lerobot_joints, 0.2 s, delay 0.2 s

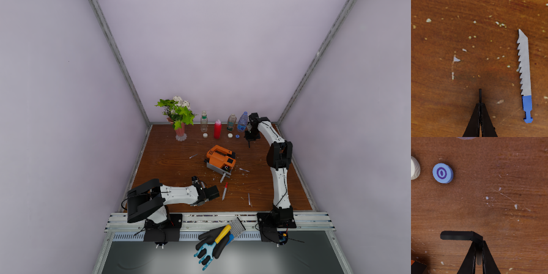R joints 8 141 130 -69 1 6, 518 -253 75, 19 0 -98, 1 -100 0, 8. L joints -69 85 37 -40 -20 -84, 130 127 19, 33 9 -94, 26 -96 0, 2. Camera -116 87 895, 63 -1 -78, -1 -100 1
{"right_j1.pos": 8.0, "right_j2.pos": 140.7, "right_j3.pos": 130.4, "right_j4.pos": -69.1, "right_j5.pos": 0.5, "right_j6.pos": 5.8, "right_grip.pos": 9, "left_j1.pos": -69.2, "left_j2.pos": 84.8, "left_j3.pos": 37.3, "left_j4.pos": -40.3, "left_j5.pos": -20.0, "left_j6.pos": -84.3, "left_grip.pos": 2}

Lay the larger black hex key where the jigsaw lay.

{"right_j1.pos": 7.3, "right_j2.pos": 148.1, "right_j3.pos": 133.8, "right_j4.pos": -69.5, "right_j5.pos": 0.0, "right_j6.pos": 5.7, "right_grip.pos": 5, "left_j1.pos": -69.2, "left_j2.pos": 84.8, "left_j3.pos": 37.2, "left_j4.pos": -40.2, "left_j5.pos": -20.0, "left_j6.pos": -84.4, "left_grip.pos": 0}
